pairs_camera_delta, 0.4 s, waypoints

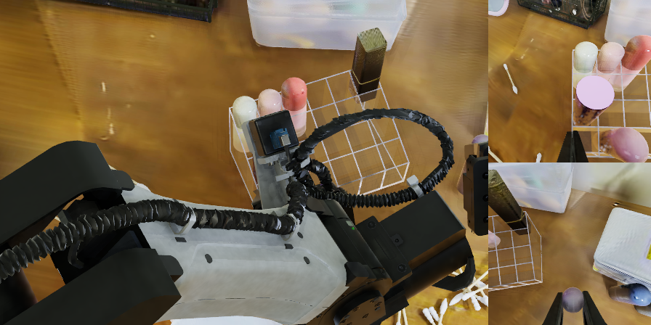R 211 -9 807, -20 -34 92, 97 -17 15, 19. L 17 34 821, -31 -39 87, 93 -30 20, 1. Camera 765, 0 -52 -86

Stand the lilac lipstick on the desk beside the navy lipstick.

R: position x=+14 y=-20 z=+9 rotation rx=+5.7 ry=+7.2 rz=+8.7 grip=-12 | L: position x=+0 y=+4 z=+2 rotation rx=-0.9 ry=-0.5 rz=+1.0 grip=-1
